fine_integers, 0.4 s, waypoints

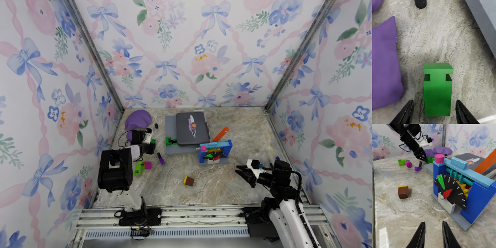R 180 -180 157, 49 83 -26, 86 -51 0, 23. L 393 308 31, 57 -16 -80, -25 -97 2, 53. Camera -116 85 900, 62 -1 -78, -1 -100 0
17954,-18019,15678,-18311,-10479,-13966,2297,39253,30762,3058,28748,-3549,9435,5265

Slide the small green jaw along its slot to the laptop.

17936,-18006,15661,-18311,-10479,-13966,2286,40813,30288,1873,28694,-3594,9942,5379
